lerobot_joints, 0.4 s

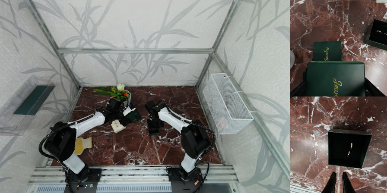R joints 32 99 72 -59 -4 20, 267 -124 83, 1 9 -100, 22 -97 -9, 13. L joints -29 97 63 -19 15 25, 349 51 107, 36 -52 -77, -86 -51 -6, 85. Camera -115 -59 905, 63 -1 -77, -1 -100 0
{"right_j1.pos": 32.1, "right_j2.pos": 98.7, "right_j3.pos": 72.1, "right_j4.pos": -59.1, "right_j5.pos": -3.7, "right_j6.pos": 19.9, "right_grip.pos": 14, "left_j1.pos": -29.3, "left_j2.pos": 96.7, "left_j3.pos": 63.1, "left_j4.pos": -19.4, "left_j5.pos": 15.3, "left_j6.pos": 25.3, "left_grip.pos": 89}

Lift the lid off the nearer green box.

{"right_j1.pos": 33.2, "right_j2.pos": 101.1, "right_j3.pos": 74.4, "right_j4.pos": -59.4, "right_j5.pos": 1.6, "right_j6.pos": 22.5, "right_grip.pos": 14, "left_j1.pos": -29.3, "left_j2.pos": 96.7, "left_j3.pos": 63.1, "left_j4.pos": -19.4, "left_j5.pos": 15.3, "left_j6.pos": 25.2, "left_grip.pos": 86}
